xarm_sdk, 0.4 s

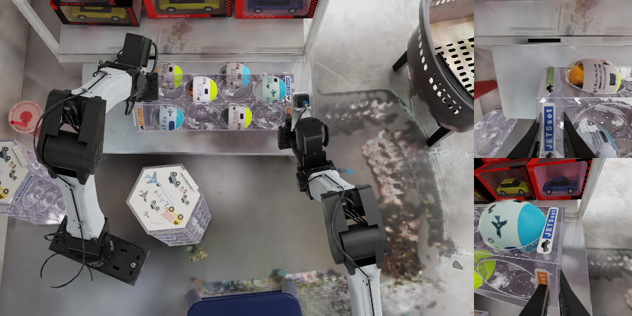R 483 31 229, 66 49 -58, 52 -85 -12, 15. L 391 393 266, 22 12 -97, 39 -92 -3, 29. Camera 49 -3 1544, 21 9 -97, 38 -92 0
right.set_servo_cartesian([483.4, 31.4, 229.1, -167.9, -53.7, 21.7])
right.set_gripper_position(132)
left.set_servo_cartesian([391.0, 393.4, 266.4, -178.4, -14.4, 22.8])
left.set_gripper_position(258)

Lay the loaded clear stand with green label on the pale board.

right.set_servo_cartesian([504.3, 38.0, 238.5, -169.6, -60.4, 20.9])
right.set_gripper_position(0)
left.set_servo_cartesian([417.1, 396.4, 261.2, -180.3, -19.7, 21.6])
left.set_gripper_position(163)
